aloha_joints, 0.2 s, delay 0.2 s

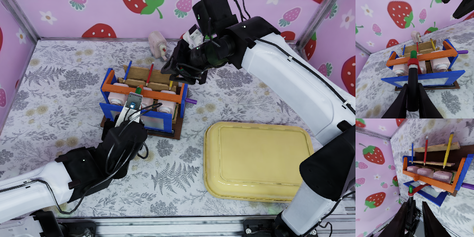R joints 30 108 104 -51 -28 50, 378 0 241, 22 67 -71, -11 -71 -70, 27. L joints -54 73 37 0 -45 -9, 291 107 166, 90 -4 -43, -18 -94 -28, 18. Camera 0 -3 696, 47 -3 -88, -2 -100 3
[-0.950, 1.282, 0.644, -0.001, -0.791, -0.163, 0.20, 0.517, 1.883, 1.821, -0.889, -0.485, 0.880, 0.30]

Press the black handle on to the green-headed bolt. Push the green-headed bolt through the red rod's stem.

[-0.950, 1.282, 0.644, -0.001, -0.791, -0.164, 0.00, 0.507, 1.872, 1.841, -0.928, -0.526, 0.850, 0.30]
